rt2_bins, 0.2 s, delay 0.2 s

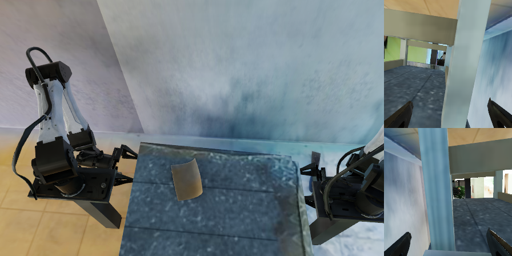R 121 -279 230, 7 95 -31, -99 10 7, 92. L 145 279 230, -3 -96 -29, 99 2 -14, 92. Camera -257 -3 1119, 55 9 -83, 9 -99 -5

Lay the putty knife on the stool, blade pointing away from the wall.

0 136 120 120 107 110 140 0 128 128 128 128 129 129 0
